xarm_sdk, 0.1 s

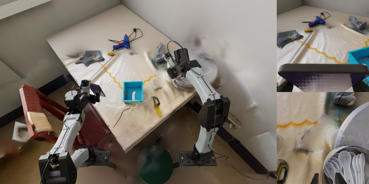R 488 -183 208, 53 15 -83, 49 -86 16, 24. L 363 295 218, 92 -25 -31, -27 -96 -3, 85. Camera -100 7 960, 50 2 -86, 0 -100 -3
right.set_servo_cartesian([488.2, -183.3, 208.3, 169.1, -32.1, 35.6])
right.set_gripper_position(223)
left.set_servo_cartesian([362.7, 295.2, 217.5, -174.6, -71.6, -20.9])
left.set_gripper_position(784)

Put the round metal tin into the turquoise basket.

right.set_servo_cartesian([488.7, -183.8, 182.4, 169.7, -28.3, 36.3])
right.set_gripper_position(210)
left.set_servo_cartesian([362.7, 295.1, 217.5, -174.7, -71.6, -20.8])
left.set_gripper_position(642)
